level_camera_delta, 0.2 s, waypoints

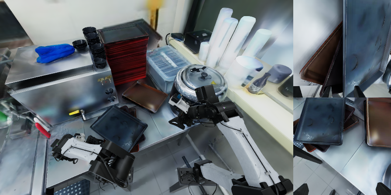R 147 536 339, -61 72 32, 47 1 88, 86. L -247 711 259, 30 80 52, 44 -60 67, 31. Camera 829, 1 76 65, 100 -2 0

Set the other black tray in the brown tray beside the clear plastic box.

R500500500500500500501 L512502507506501496499
